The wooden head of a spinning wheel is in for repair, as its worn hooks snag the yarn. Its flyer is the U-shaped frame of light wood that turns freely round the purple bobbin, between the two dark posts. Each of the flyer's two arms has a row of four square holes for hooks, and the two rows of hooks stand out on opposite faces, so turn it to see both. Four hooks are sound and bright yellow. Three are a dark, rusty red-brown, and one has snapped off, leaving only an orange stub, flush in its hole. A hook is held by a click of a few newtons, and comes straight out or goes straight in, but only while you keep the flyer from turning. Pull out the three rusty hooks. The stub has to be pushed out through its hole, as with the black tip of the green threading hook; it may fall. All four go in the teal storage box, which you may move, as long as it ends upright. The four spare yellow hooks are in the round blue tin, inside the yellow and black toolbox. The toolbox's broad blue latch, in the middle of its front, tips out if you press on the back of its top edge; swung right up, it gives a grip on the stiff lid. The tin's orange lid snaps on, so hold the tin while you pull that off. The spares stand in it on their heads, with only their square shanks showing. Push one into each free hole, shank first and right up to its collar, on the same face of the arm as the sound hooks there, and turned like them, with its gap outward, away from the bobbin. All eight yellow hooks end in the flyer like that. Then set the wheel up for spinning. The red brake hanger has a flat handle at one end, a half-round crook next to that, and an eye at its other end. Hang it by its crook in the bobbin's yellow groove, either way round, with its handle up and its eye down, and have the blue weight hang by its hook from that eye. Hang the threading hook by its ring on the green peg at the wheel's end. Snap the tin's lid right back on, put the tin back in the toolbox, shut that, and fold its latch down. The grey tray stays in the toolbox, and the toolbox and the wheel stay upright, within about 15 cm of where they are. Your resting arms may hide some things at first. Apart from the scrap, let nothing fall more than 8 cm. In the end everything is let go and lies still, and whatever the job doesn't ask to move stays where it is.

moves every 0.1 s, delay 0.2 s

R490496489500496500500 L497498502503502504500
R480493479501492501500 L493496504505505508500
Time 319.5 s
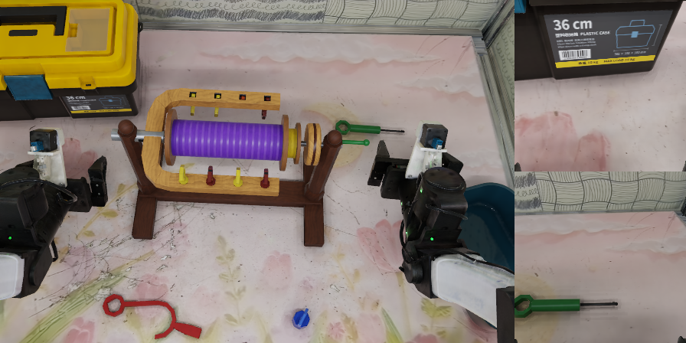C564 R575684352510533594600497490088 L430695348508545589600495493088

R476491474501491501500 L491495505507505510500
R471488471501489501500 L491492506509507512500
R469490470500488501500 L493489507511508512500
R468493466499488500500 L493487508512509513500
R475499473498490500500 L495487507511508511500
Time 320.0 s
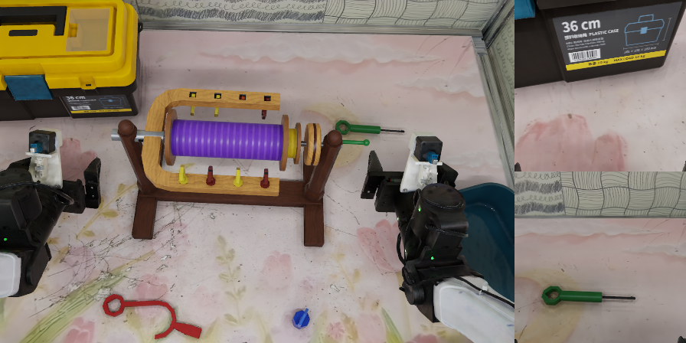C564 R568679345501530595600499499088 L427695349507543590599505490088

R477500473497491500500 L496486507511509511500
R477499471496491499500 L495486507512509512500
R472495467496489499500 L494487507512510513500
R480497473497492499500 L496488506510508511500
R483500474495494499500 L497486506511509511500
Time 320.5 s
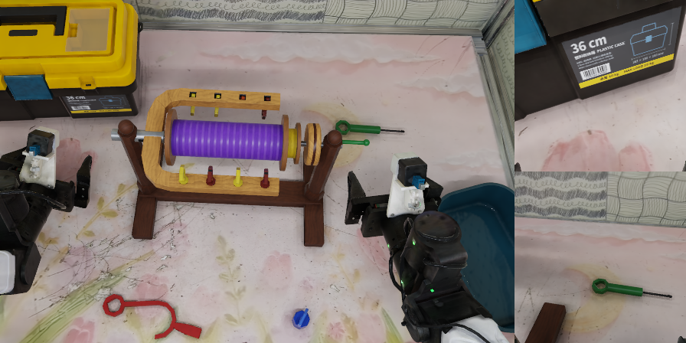C564 R556673334485526595599500515088 L423694351509536593597519483088

R483499473494494498500 L496485507512509512500
R478491470495492499500 L493486507512509513500
R485488478497495500500 L496487507511508511500
R486484480497496500500 L497484508512509512500
R485482478497496499500 L496483509513510513500
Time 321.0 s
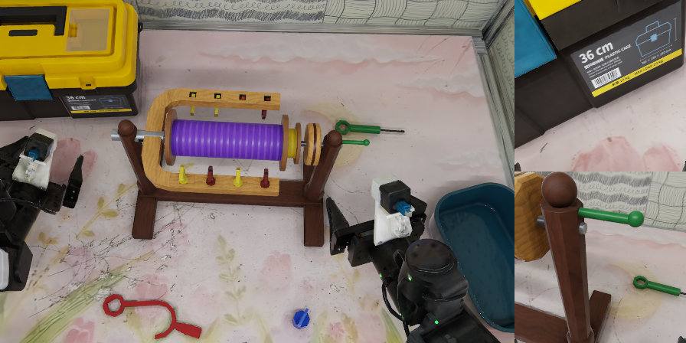C564 R546668322471526592595500530088 L420693352512531594592533478088

R481477474498494499500 L493482510514510514500
R488479480499496500500 L495481510513509511500
R491479481500498500500 L496480510513509512500
R488480479499497500500 L496480510514510514500
R484477476500495500500 L493482510514510515500
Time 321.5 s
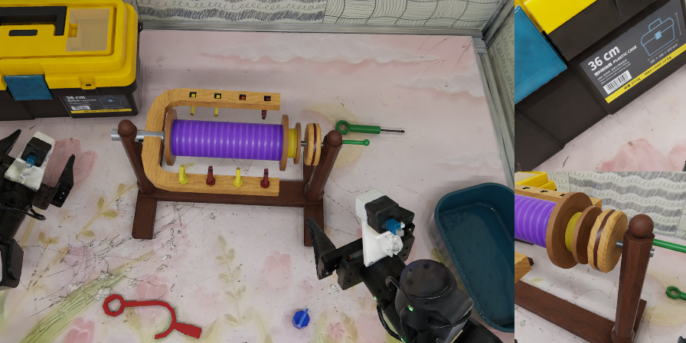C564 R537659313460526588591500541088 L417691353517524596584547473088

R493480485 L491482511515512518500
R504488496500503501500 L490481511517514520500
R508495501500505500500 L489480511518515522500
R507494501500504501500 L490481510519516523500
R506492501501503501500 L492481509519516524500
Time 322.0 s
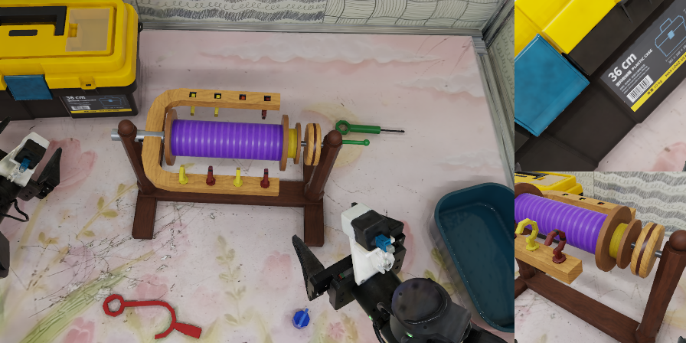C564 R531655306453527584587500548088 L412688357523516596571564472088

R505492501501503502500 L492482508518517524500
R503492501501502502500 L492483507518517524500
R502495500 L491485507517516524500
R501497500 L491488506517516524500
L492490506516516523500
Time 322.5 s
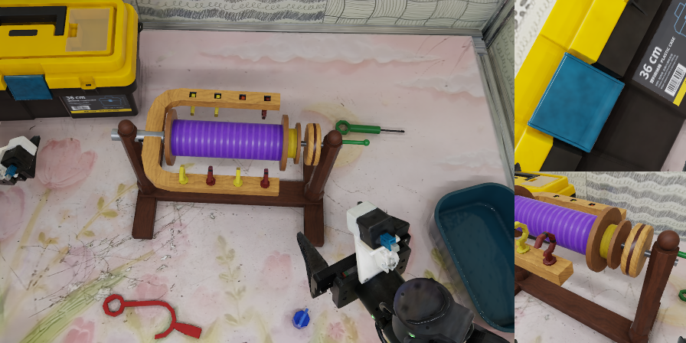C564 R532653306456526586589500546088 L405683361535505593547586477088

L496494503511512517500
L497496502509511515500
L497498501507511513500
L493499503507510512500
L494501502505507509500
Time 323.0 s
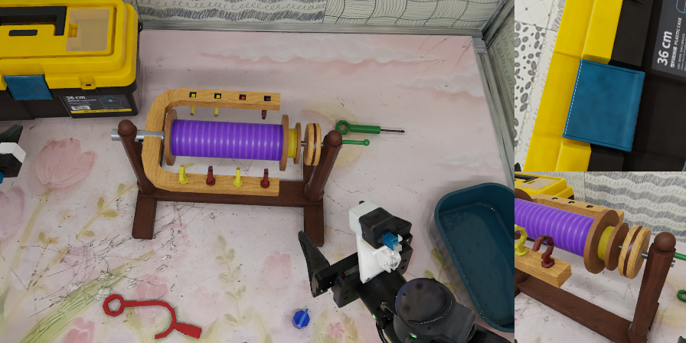C564 R533653307457526586589500545088 L402678363548500588521597489088

L496503502504507508500
L496503502503507508500
L493501504504507509500
L492501503504506509500
L495504501502505505500
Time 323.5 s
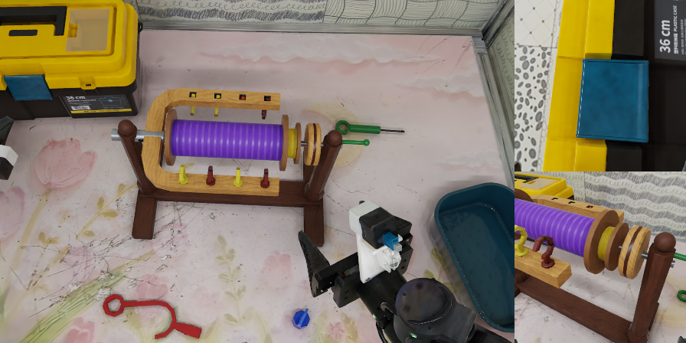C564 R533653307457526586589500545088 L400676364555499584507600496088

L498506500500504502500
L499507500498503500500
L498505500
L498504501
L497503501
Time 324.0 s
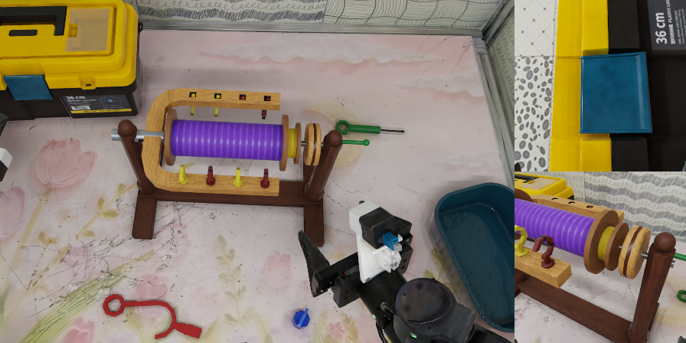C564 R533653307457526586589500545088 L399676365558500581500600500088

L498503501
L499503500
hold
hold
hold
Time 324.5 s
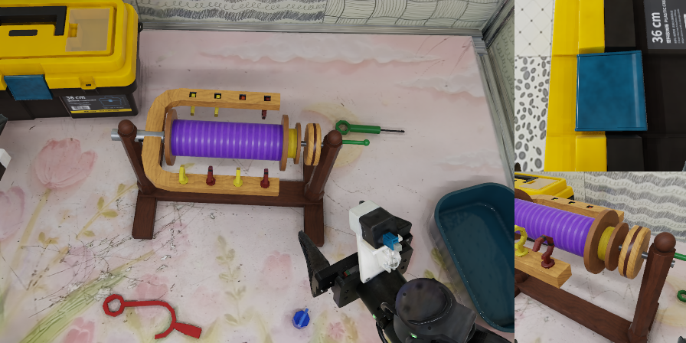C564 R533653307457526586589500545088 L398677365559501581501600498088

hold
L511500506
L523500511501501500500
L532500515
L539499518501502500500
L532498520
L524497522
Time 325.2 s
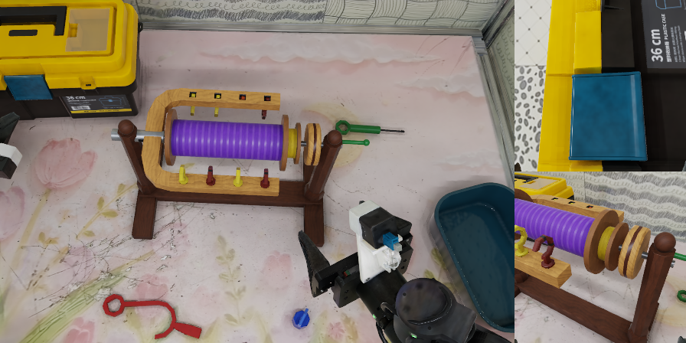C564 R533653307457526586589500545088 L404678367562501579501600498088

L512493519501497500500
L505489515501497500500
L501486509500497500500
L500484505
L502485503
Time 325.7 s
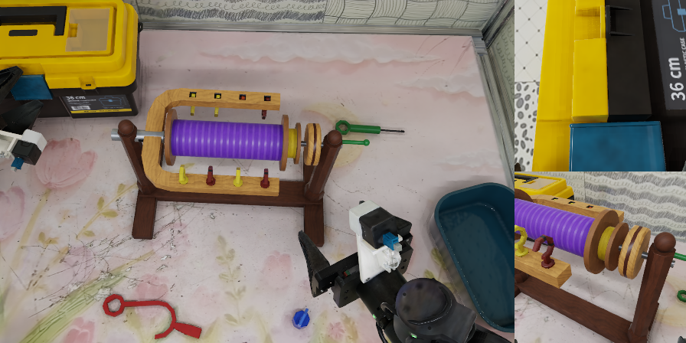C564 R533653307457526586589500545088 L412677373563501578500600499088

L503483502
L503481500503499501500
L503480498504499501500
L503479495504499501500
L503480493504499501500
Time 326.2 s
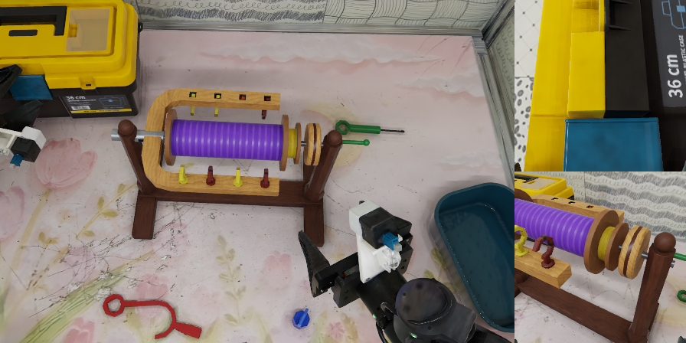C564 R533653307456526586589500545088 L411677374562503578502600495088

L503481489503499501500
L504483486
L504481482
L503480479
L502475479
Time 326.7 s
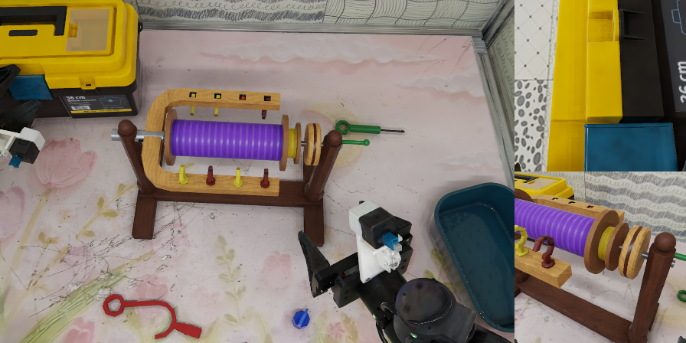C564 R533653306456526586589500545088 L412674371562502578501600496088

L502471481
L502480486
L503492490
L503502496
L503504500
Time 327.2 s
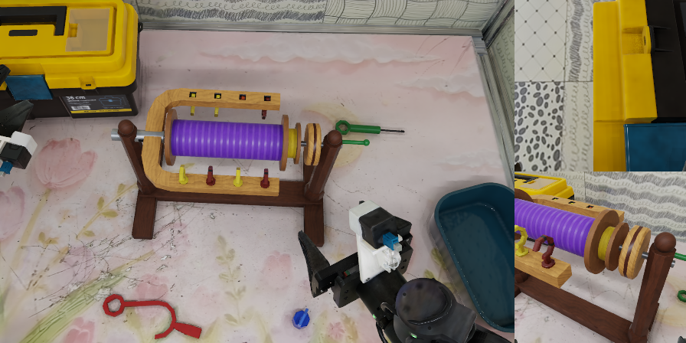C564 R533653306456526586589500545088 L412667366561501579501600499088

L502504503
L502505506
L502502508
L502497506503500501500
L502495504504499501500
